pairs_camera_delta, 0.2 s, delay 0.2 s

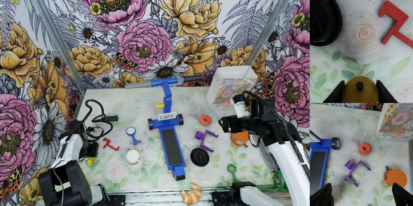R 342 79 711, -14 -3 99, 98 -16 14, 94. L -331 267 820, -3 55 84, 100 -1 5, 50. Camera 860, 0 -64 -77

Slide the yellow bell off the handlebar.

R: position x=+0 y=+0 z=+0 rotation rx=-0.1 ry=+0.0 rz=+0.0 | L: position x=+5 y=+20 z=+11 rotation rx=-2.0 ry=+1.8 rz=-0.6 grip=-13
